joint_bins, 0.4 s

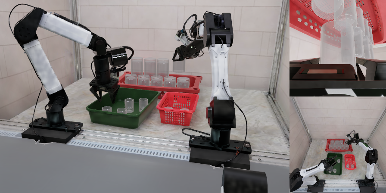R joints 12 122 107 -28 -34 -27, 535 -93 205, 48 67 -57, -81 58 0, 65. L joints -53 70 44 -56 -11 -46, 151 154 94, 23 0 -97, 12 99 3, 59. Camera -870 -264 489, 92 23 -33, 24 -97 0

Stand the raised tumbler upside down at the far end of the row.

129 131 131 128 130 128 148 128 126 128 134 129 129 160
